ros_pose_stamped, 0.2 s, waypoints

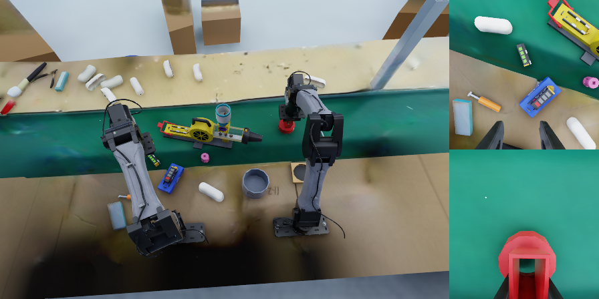R 451 -255 57, 24 -5 -97, -3 -100 4, 26. L 235 317 231, 35 12 -93, 33 -94 0, 36. Camera -193 49 982, 48 -1 -88, -6 -100 -2
right_pose: {position: {x: 0.4514, y: -0.2549, z: 0.0574}, orientation: {x: 0.992, y: -0.015, z: 0.122, w: 0.021}}
right_gripper: {position: 0.0258}
left_pose: {position: {x: 0.2353, y: 0.3174, z: 0.2310}, orientation: {x: -0.968, y: -0.166, z: -0.186, w: 0.032}}
left_gripper: {position: 0.0360}

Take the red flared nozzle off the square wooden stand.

right_pose: {position: {x: 0.4573, y: -0.2495, z: 0.0461}, orientation: {x: 0.991, y: -0.003, z: 0.130, w: 0.006}}
right_gripper: {position: 0.0000}
left_gripper: {position: 0.0363}
